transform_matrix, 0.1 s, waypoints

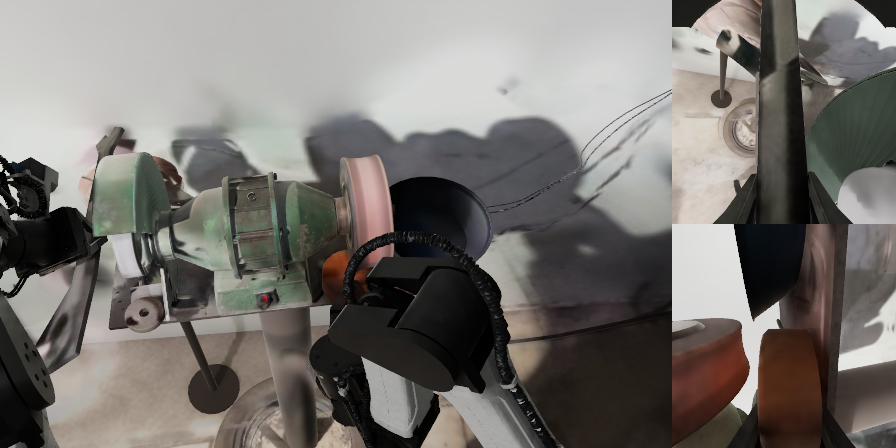R 346 -71 29, 96 -21 -19, -18 6 -98, 35. L 471 290 98, 51 -39 -77, -7 -91 42, 36. Camera -74 43 765, 60 -12 -79, -20 -98 0
right matrix: -0.219 -0.182 0.959 0.346 -0.976 0.063 -0.210 -0.071 -0.022 -0.981 -0.191 0.029; gripper: 0.035
left matrix: 0.858 -0.069 0.510 0.471 0.161 -0.906 -0.392 0.290 0.489 0.419 -0.766 0.098; gripper: 0.036

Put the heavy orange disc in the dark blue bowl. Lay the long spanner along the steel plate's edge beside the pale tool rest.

right matrix: -0.220 -0.141 0.965 0.347 -0.973 0.101 -0.207 -0.069 -0.068 -0.985 -0.160 0.038; gripper: 0.000
left matrix: 0.863 -0.050 0.502 0.475 0.164 -0.913 -0.373 0.285 0.478 0.404 -0.780 0.063; gripper: 0.000
